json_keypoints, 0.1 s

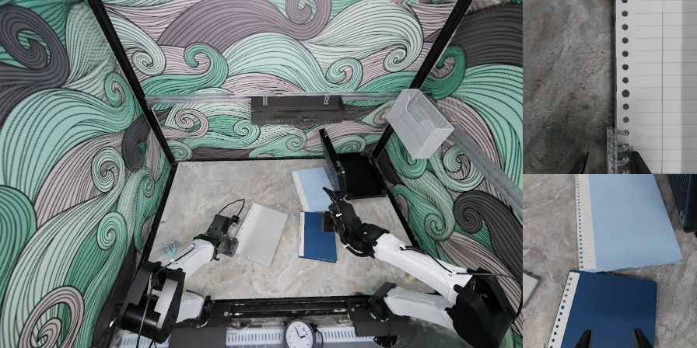R 306 -178 142, 73 5 -68, 1 -100 -6, 27. L 250 223 21, 39 -17 -91, -41 -91 0, 28. Camera -103 95 889, 64 -1 -76, -2 -100 -1
{"right": {"points": [218.5, -184.0, 223.6, 305.7, -154.8, 143.0, 306.0, -201.8, 140.0]}, "left": {"points": [203.8, 242.8, 130.2, 240.2, 200.5, 21.3, 259.9, 244.7, 21.5]}}

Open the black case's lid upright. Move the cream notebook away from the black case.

{"right": {"points": [212.1, -151.1, 221.7, 291.3, -129.5, 130.8, 286.5, -177.2, 128.0]}, "left": {"points": [203.8, 242.8, 130.5, 240.2, 200.7, 21.5, 259.7, 244.5, 21.6]}}
